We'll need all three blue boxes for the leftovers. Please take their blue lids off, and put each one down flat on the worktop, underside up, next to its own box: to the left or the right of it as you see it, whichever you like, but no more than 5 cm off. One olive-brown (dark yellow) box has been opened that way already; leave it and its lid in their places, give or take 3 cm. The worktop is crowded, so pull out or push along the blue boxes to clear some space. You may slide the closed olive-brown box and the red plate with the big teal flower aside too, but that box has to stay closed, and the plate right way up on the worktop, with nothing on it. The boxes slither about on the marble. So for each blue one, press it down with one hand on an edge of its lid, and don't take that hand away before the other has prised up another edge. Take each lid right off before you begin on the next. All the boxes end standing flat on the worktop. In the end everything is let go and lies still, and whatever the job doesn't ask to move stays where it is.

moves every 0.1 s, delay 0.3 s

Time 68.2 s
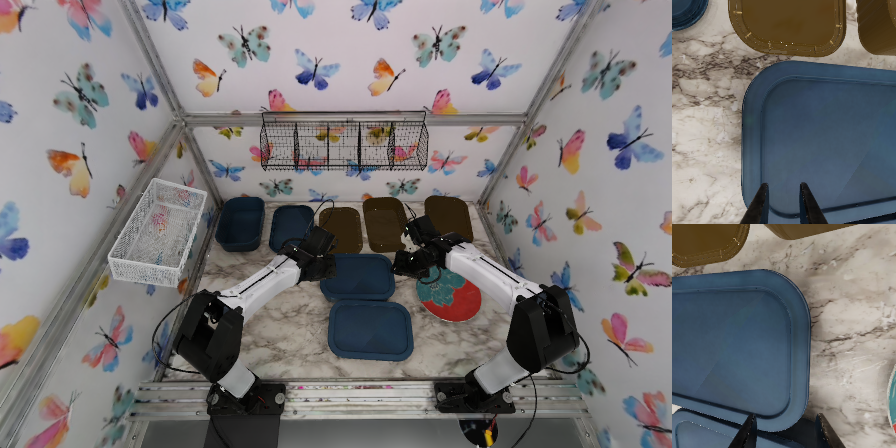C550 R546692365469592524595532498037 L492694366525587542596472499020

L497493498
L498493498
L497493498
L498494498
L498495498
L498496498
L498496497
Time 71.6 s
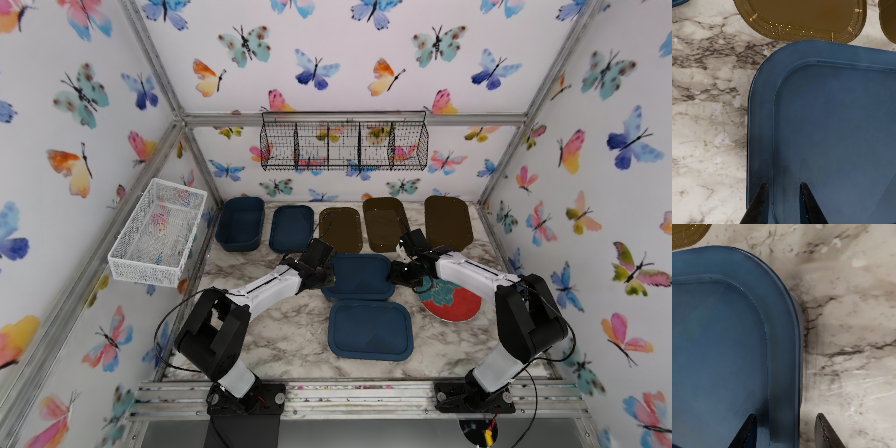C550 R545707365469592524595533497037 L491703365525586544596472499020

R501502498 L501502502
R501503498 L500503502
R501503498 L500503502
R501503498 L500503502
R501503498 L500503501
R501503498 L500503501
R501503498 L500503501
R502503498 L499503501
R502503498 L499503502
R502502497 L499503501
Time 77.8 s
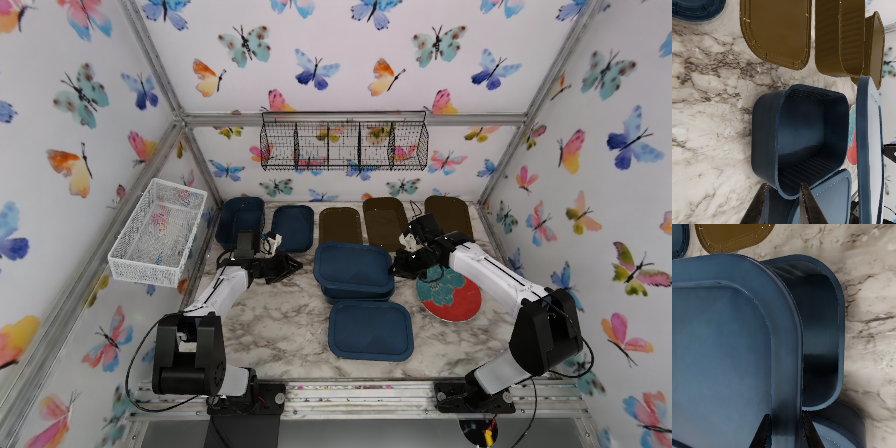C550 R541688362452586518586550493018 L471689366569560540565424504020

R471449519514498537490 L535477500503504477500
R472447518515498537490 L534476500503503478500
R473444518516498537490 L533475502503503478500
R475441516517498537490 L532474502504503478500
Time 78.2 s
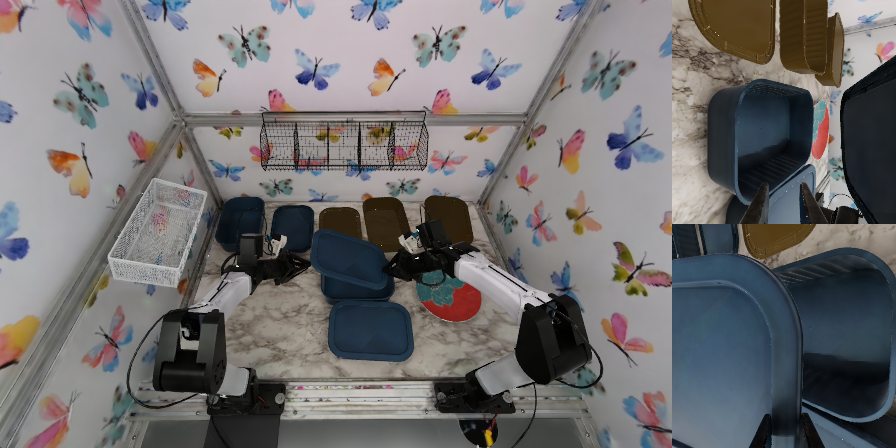C550 R536686362432571520570570490018 L479687366580545539548412504020

R476438516517497537490 L532473501504503478500
R478436513518497537490 L531472500504503478500
R480434511519497536490 L530470500505503478500
R482437508519497535490 L529469500505502478500
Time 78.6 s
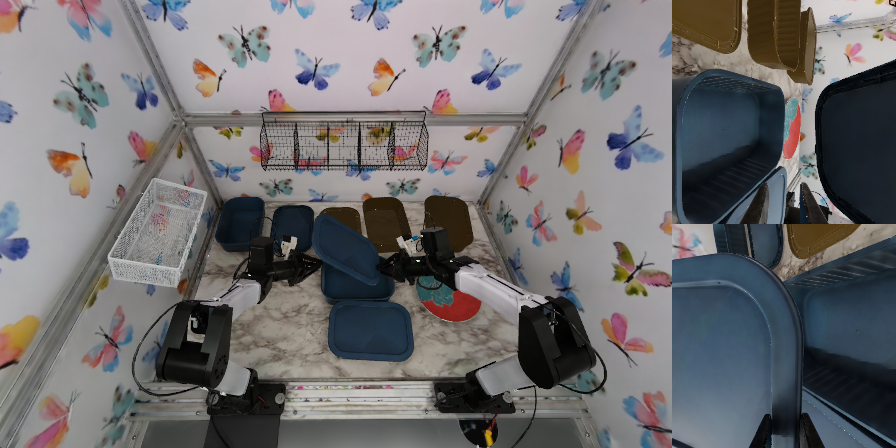C550 R531683363417550524549586488018 L488686367587531538532405506020

R484441506518497533490 L527470499506502479500
R487448504517496527490 L519471499506501484500
R488456501515496522490 L515472500507500486500
R489461499515496518490 L512473499506499487500
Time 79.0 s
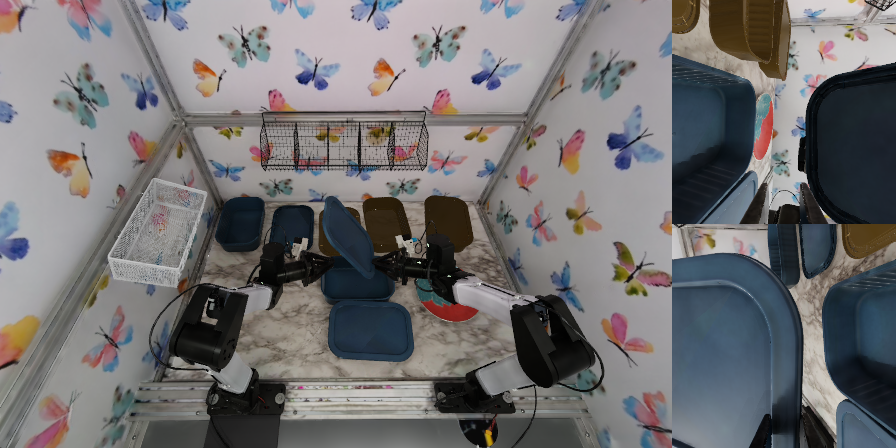C550 R527677364407525528523597489018 L498684367592516535514401508020

R491469498513496516490 L512479498505500488500
R492474498512496513490 L510482498504500489500
R494473499512497511490 L505483498504500492500
R495473499513497509490 L504483497505500493500
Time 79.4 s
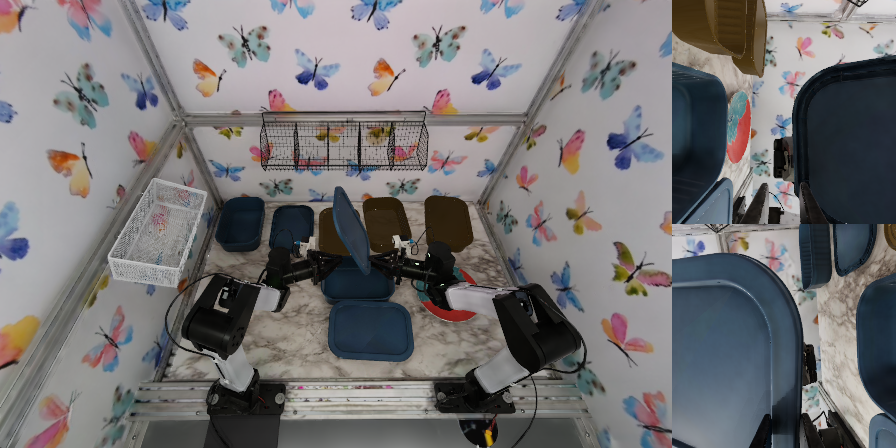C550 R525675365405509529507599490018 L504681367594505535503400506020

R495475499513497508490 L504483497505500494500
R495480499511497507490 L506486497504500494500
R495483499510497507490 L505488497504500494500
R496480499511497506490 L503488497504500495500
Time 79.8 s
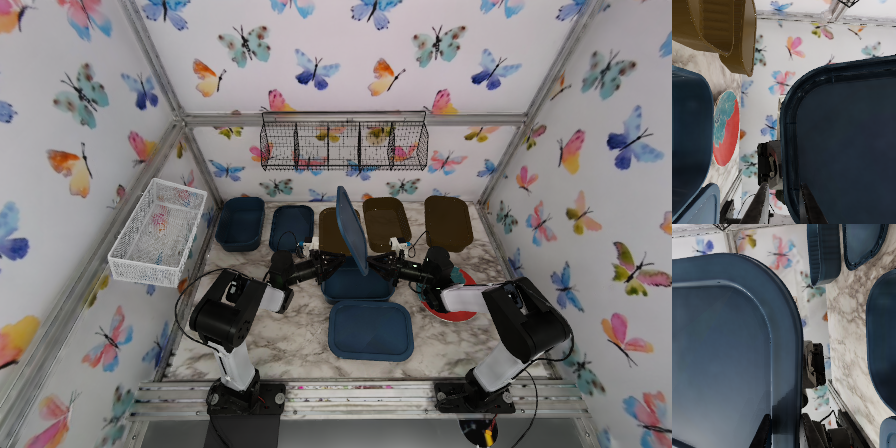C550 R523675364404504528501599489018 L506679368594499535497400506020

R497478500512498506490 L501487497504500496500
R498475500513498506490 L500487497504500497500
R498476500513498505490 L500488497504501497500
R498477500512498505490 L500488497504501498500
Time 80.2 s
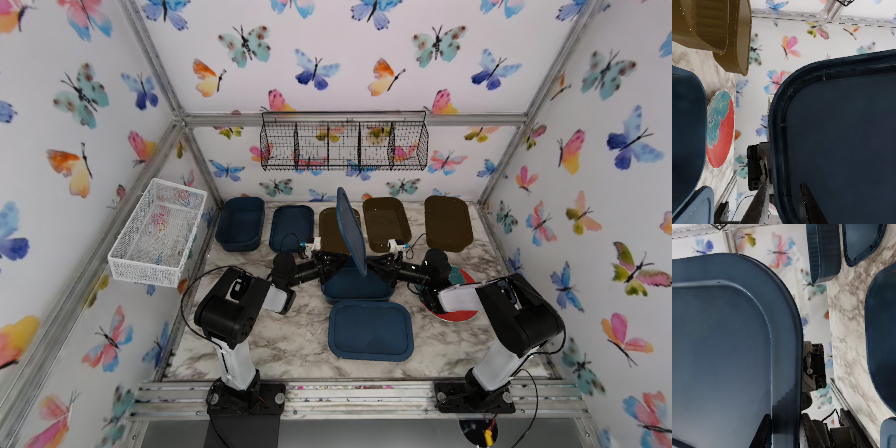C550 R522677364404503528499599487018 L507679368593497535494400506020

R498478500512498504490 L500488496504501498500
R498478500512498504490 L500489497504501498500
R498478500512498504490 L500489497504501498500
R498478500512498504490 L501489496504501498500
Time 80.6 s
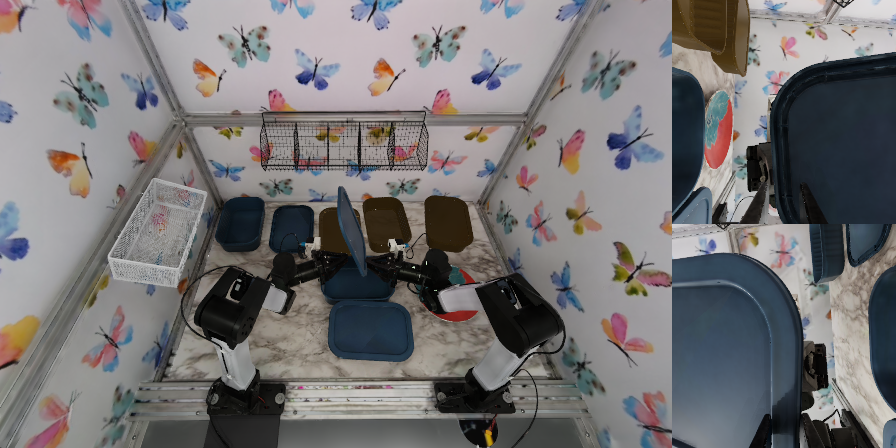C550 R522676364404502528498599488018 L507679368593496536493400506020

R498478500512498504490 L500489497504501498500
R498479500512498504490 L500489496504501498500
R498480501511499504490 L500489496504501498500
R498483502509499503490 L500489497504501498500
R499486502507500503490 L500489497504501498500
R499488502507500502490 L500489497504501498500
R499489502506500502490 L500489497504501498500
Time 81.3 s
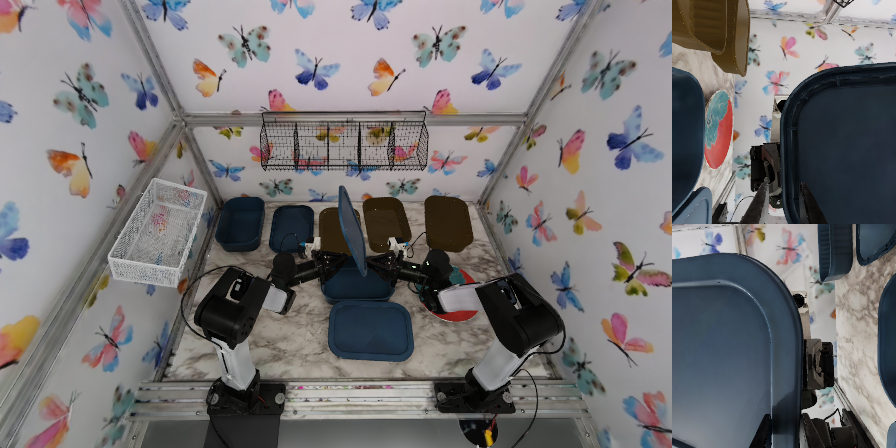C550 R522674364404499526497600492018 L507679368593496536493400506020

R499489503506500502490 L500489497504501498500
R499489502506500502490 L500489497504501498500
R499489502506500502490 L500490497504501498500
R499490503506500502490 L500492497503500499500
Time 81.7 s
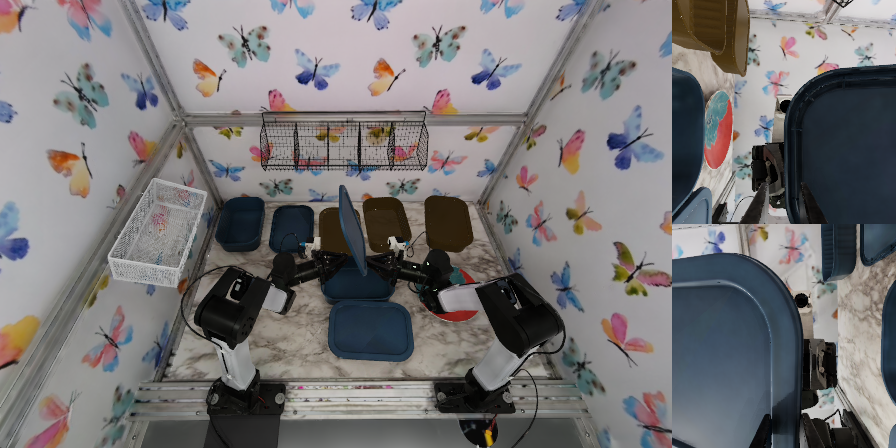C550 R522674364403498526496600493018 L507679368593496536493400506020

R499490503505500502490 L500494498
R499490502505500502490 L500496498
R499490502505500502490 L501496497
R499490502505500502490 L501496497
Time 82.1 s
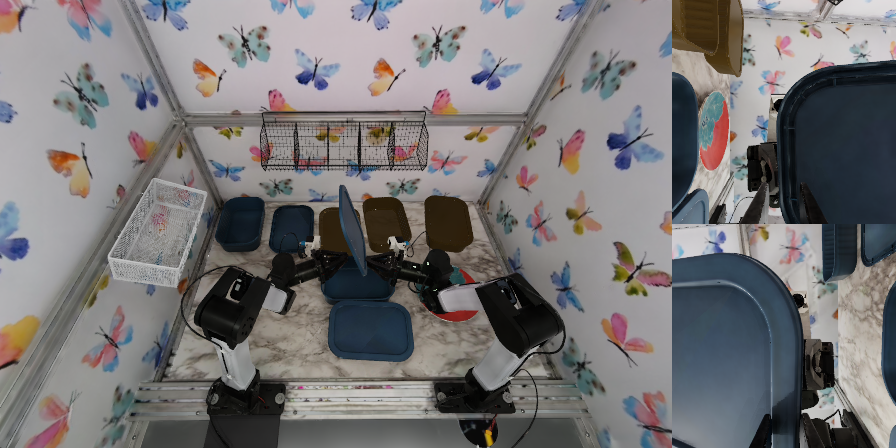C550 R522673364404498526496600493018 L507677368593494536492400504020

R499490503505500502490 L501496497
R499490502505500502490 L500496498
R499491502505500502490 L500496498
R499491503505500502490 L500496498
R499491502505500502490 L500497498
R499491502505500502490 L500497498
R499491502505500502490 L500497498
R499491503504500501490 L500498498
R499492503504500501490 L500497498
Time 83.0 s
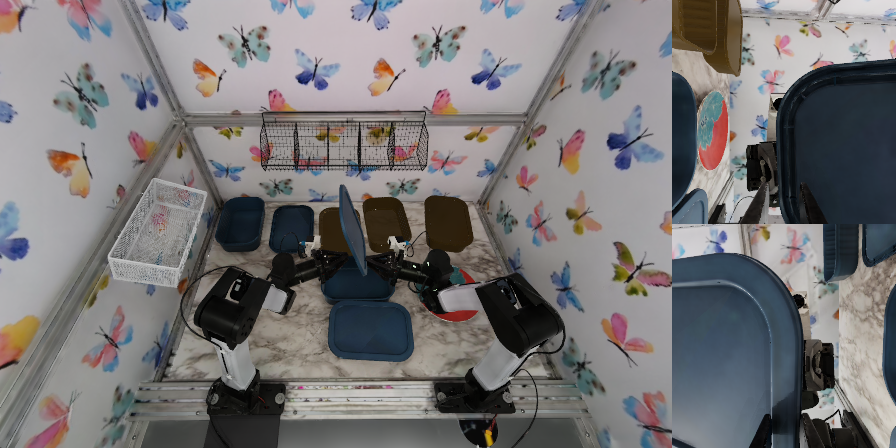C550 R522673364404498526496600494018 L507677367593494535492400503020

R499492503504500501490 L500498498
R499492503504500501490 L500498498
R499494502503500501490 L505499499500501499500
R499496501 L511499500
R499498500501500500490 L518501502498501498500
R500500499 L522503506497500498500
R500501499500500500490 L520506509495499499500
L516506510495498499500
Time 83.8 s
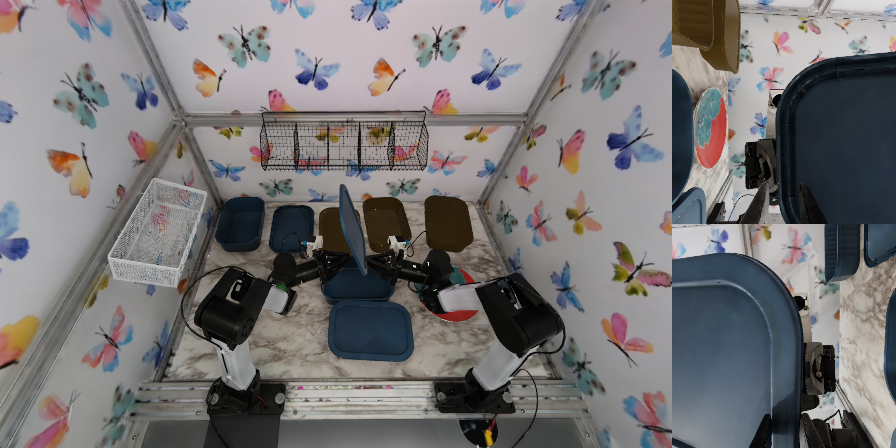C550 R522673364403497526496600494018 L509676366594493534491400503020

L512506510496498500500
L511508510496498500500
L507510508496498501500
L507510508496498501500
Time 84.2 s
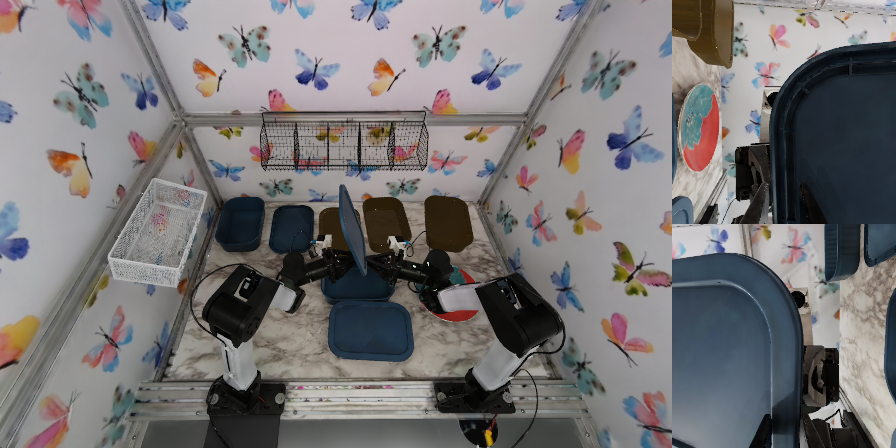C550 R522673363403497526496600494018 L516675367594491532489401504020

L508508507496499501500
L510508507497499501500
L510507505497500501500
R499501497 L509507504497500501500
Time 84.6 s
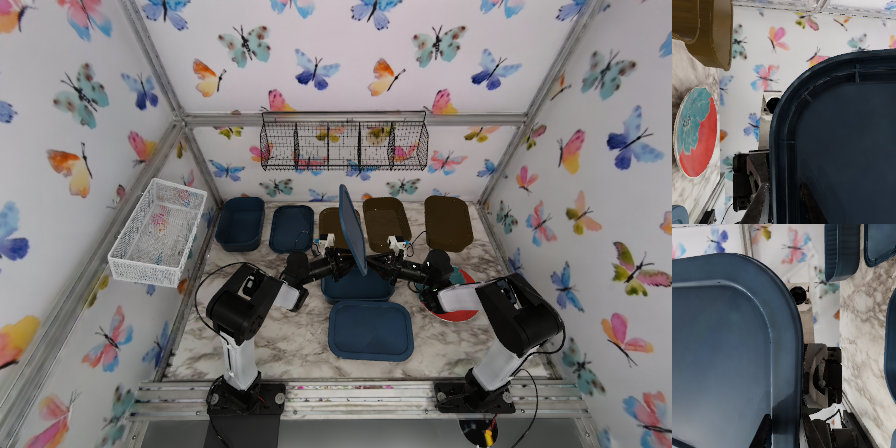C550 R522673364404497526496600494018 L518675368594491533489401504020

R498501496 L508508502497500502500
R498501496 L507509502497501502500
R498501496 L507508501
R498501496 L507507501
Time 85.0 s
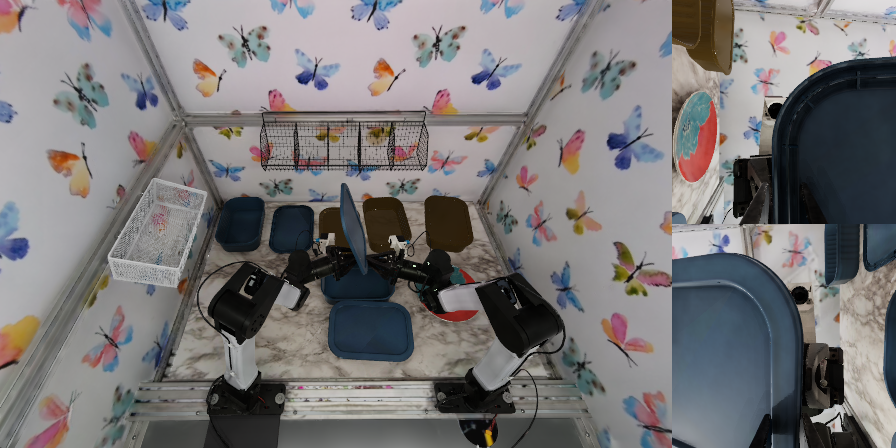C550 R523673364404497528495600495018 L518676370593491535488401505020

R498501496 L507507500
R498500497 L506507500
R498500497 L506506500
R498500497 L506506500
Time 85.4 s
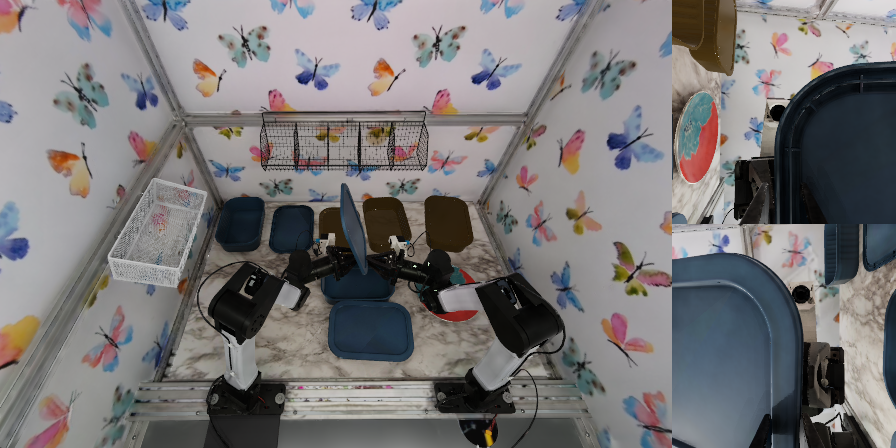C550 R523673364404497528495600494018 L518676370593492535489401506020

R498500497 L506506500
R498500497 L506506500
R498500497 L506506500
R498500497 L506506500
R498500497 L505504500
L502502500500500500480
L501502499500500500480
L501502499500500500494
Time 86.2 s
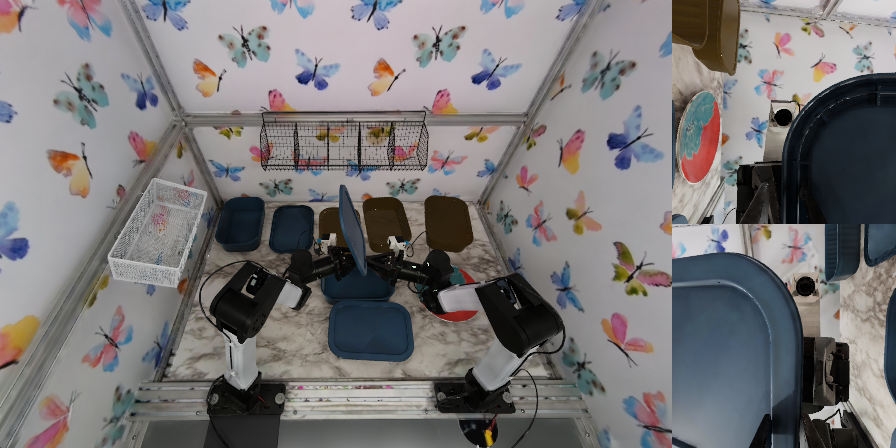C550 R522673363404497526496600495019 L519677370593493535490401507020

L501502499
R501500502 L501502499
R501501502 L501502498
L501502498
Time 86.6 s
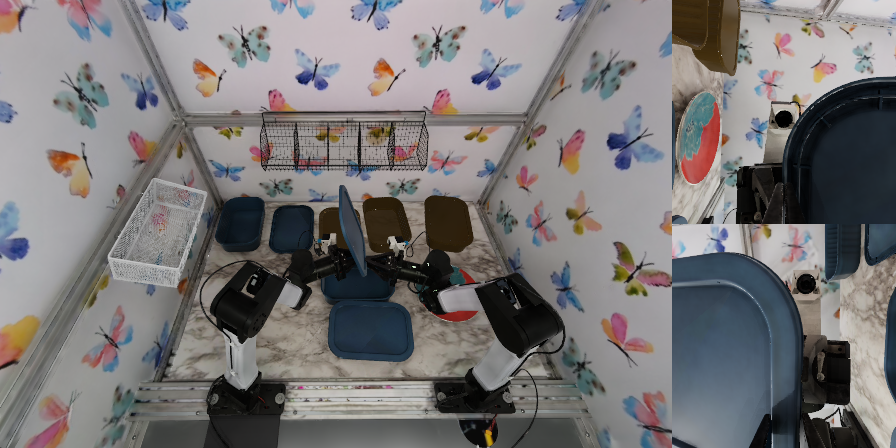C550 R522673363403497526496600495019 L520677370593493535489401507002

L501502498
L501502498
L501502498
L501502498
L501502498
L501502498
L501502498
L501502498
L500502499
R500500501500501500520
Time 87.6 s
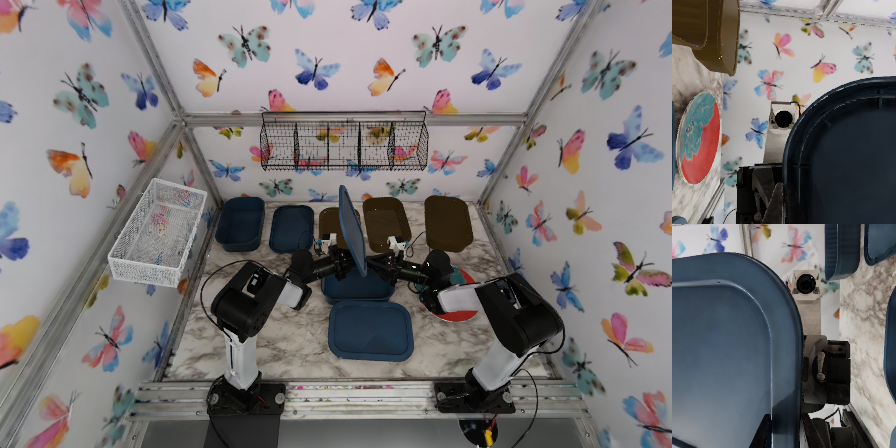C550 R522673363403497526496600495019 L520677370593492535489401507002

R500500501500501500520
R500500501500500500517
R501499502 L497499502
R501499502 L496499502
R501499502 L496499502
R503500502 L496499502
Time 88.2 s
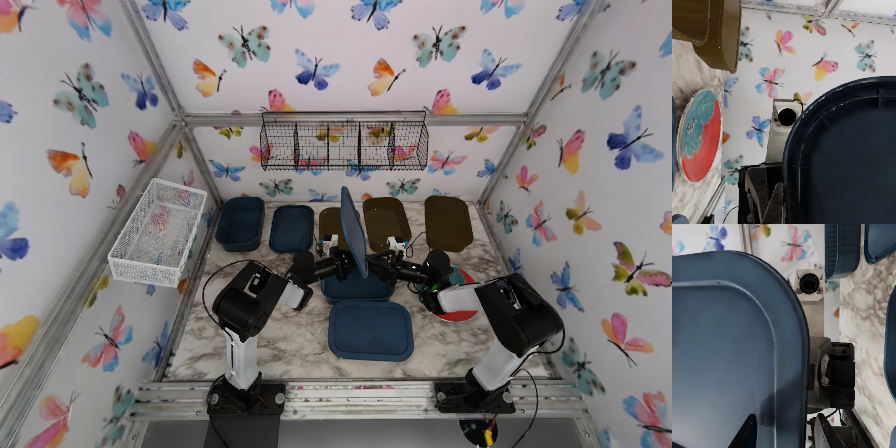C550 R522673363403497525496600495037 L521678370594493534490401508002

R505500502500501500500 L497498501
R515501501500503498500 L489499501
R526502500499504497500 L483499500501499501499
R531504493499504491500 L469500500501498506499
R532503490500504486500 L457498501502498510499
R521503490501502487500 L464492501504498508498
R517513486498502483500 L464493500505500513499
R516524483495502478500 L464503499503502519499
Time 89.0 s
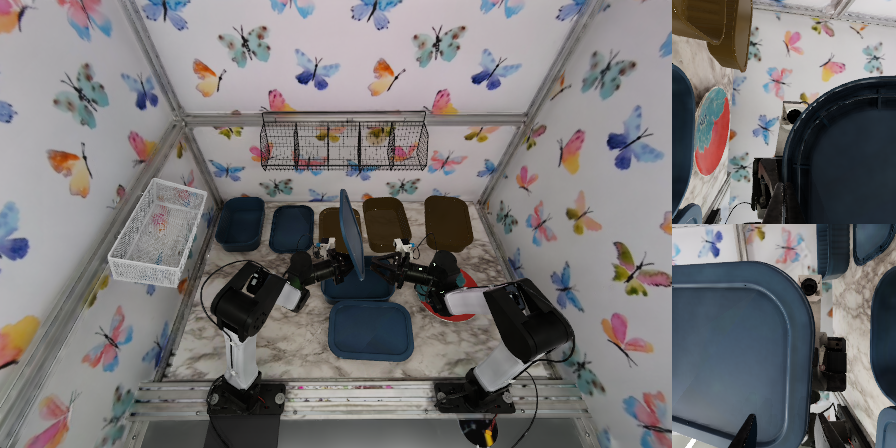C550 R527673361404501526500600494037 L517681369594498535494401511002

R519524479495502473500 L457510498500502524499
R521519479497503471500 L451510500501502527499
R522521480497503470500 L453512499500503528498
R523526477495504468500 L453516496498504529499
